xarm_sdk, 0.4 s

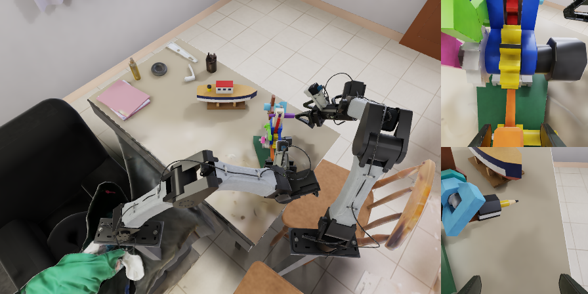R 467 -276 86, 45 71 -54, 84 -54 -1, 70. L 253 -165 73, 88 -1 -47, 0 -100 3, 44. Camera -189 0 857, 53 3 -85, 5 -100 -1
right.set_servo_cartesian([467.2, -276.5, 85.9, -178.6, -57.5, 56.2])
right.set_gripper_position(644)
left.set_servo_cartesian([253.5, -165.4, 72.7, 176.9, -61.7, 2.6])
left.set_gripper_position(407)

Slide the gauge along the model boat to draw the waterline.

right.set_servo_cartesian([466.9, -276.3, 85.9, -178.4, -57.5, 56.1])
right.set_gripper_position(648)
left.set_servo_cartesian([253.1, -159.6, 61.3, 180.0, -61.0, -0.6])
left.set_gripper_position(401)
